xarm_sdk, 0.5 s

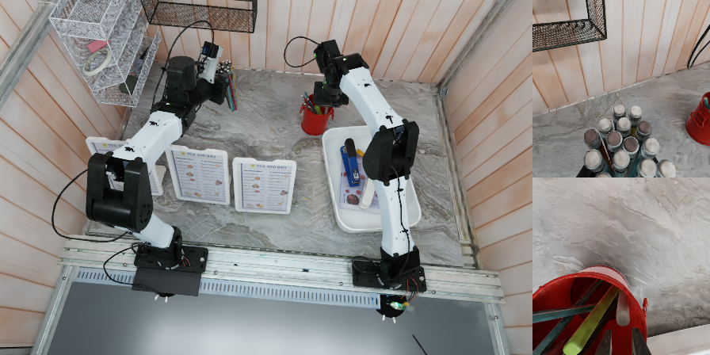R 505 -118 129, 37 -6 -93, -2 -100 6, 16. L 459 196 259, 85 -41 -33, -43 -90 1, 31. Camera -188 38 921, 46 2 -89, 8 -100 2
right.set_servo_cartesian([504.9, -118.1, 128.8, 176.4, -21.9, 0.0])
right.set_gripper_position(141)
left.set_servo_cartesian([459.0, 196.2, 259.5, 177.9, -70.9, -23.4])
left.set_gripper_position(279)

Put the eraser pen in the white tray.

right.set_servo_cartesian([513.1, -117.4, 111.2, 175.6, -21.1, 0.4])
right.set_gripper_position(134)
left.set_servo_cartesian([459.0, 196.2, 259.4, 177.7, -70.9, -23.3])
left.set_gripper_position(0)
